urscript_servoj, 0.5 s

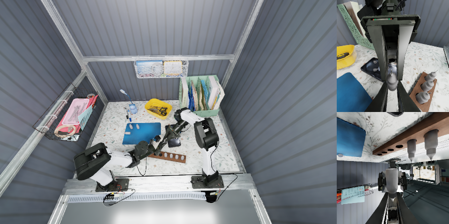R joints 23 117 88 -84 -60 64, 242 -45 145, -52 73 -44, -82 -57 2, 15. L joints -55 92 23 53 1 2, 234 -33 115, 55 -80 -26, -83 -56 -1, 19. Camera -130 -60 892, 63 -1 -77, -3 -100 -1
servoj([0.3973, 2.0391, 1.5306, -1.4731, -1.0547, 1.1233]) # right
rq_move(214) # right
servoj([-0.9541, 1.6123, 0.4099, 0.9279, 0.0145, 0.0433]) # left
rq_move(202) # left

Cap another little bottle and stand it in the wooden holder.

servoj([0.3981, 2.0465, 1.5339, -1.4767, -1.0529, 1.1115]) # right
rq_move(176) # right
servoj([-0.9540, 1.6199, 0.4089, 0.9526, 0.0140, 0.0445]) # left
rq_move(215) # left
